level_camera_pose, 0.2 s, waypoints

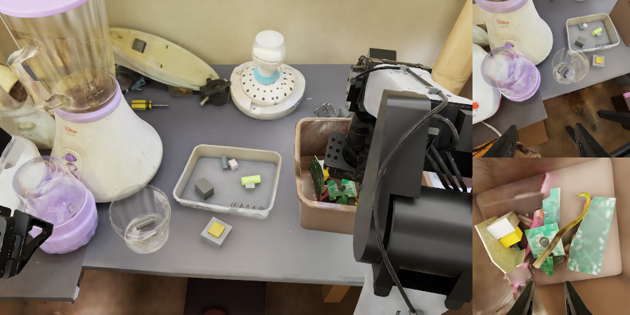R 192 591 414, 4 99 11, 96 -1 -29, 32. L -254 450 255, 24 77 60, 94 -2 -34, 59. Camera 665, 0 78 62, 100 0 0
R548648353504599511596499471032 L436612314524577560594498466059

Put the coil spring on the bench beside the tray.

R545636353503599511599498490032
